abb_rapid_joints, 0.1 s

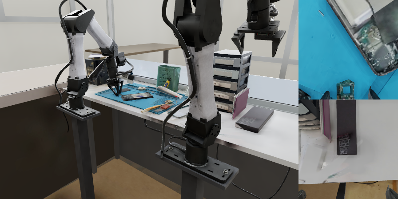R joints -13 78 99 -85 -5 -11, 273 -354 296, 44 0 -90, -1 -100 0, 92. L joints 11 93 51 -45 11 72, 270 328 17, 9 -18 -98, -88 -48 1, 41. Camera -494 -560 380, 71 62 -33, 65 -76 0
T_ROB_R: MoveAbsJ [-12.7,78.4,98.7,-85.4,-5.2,-10.6], vmax, fine, tool0;
T_ROB_R: g_MoveTo 91.8;
T_ROB_L: MoveAbsJ [10.8,93.4,50.5,-44.6,11.5,72.0], vmax, fine, tool0;
T_ROB_L: g_MoveTo 41.4;

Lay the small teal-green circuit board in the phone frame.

T_ROB_L: MoveAbsJ [10.8,93.7,50.8,-44.2,11.2,72.0], vmax, fine, tool0;
T_ROB_L: g_MoveTo 34.8;
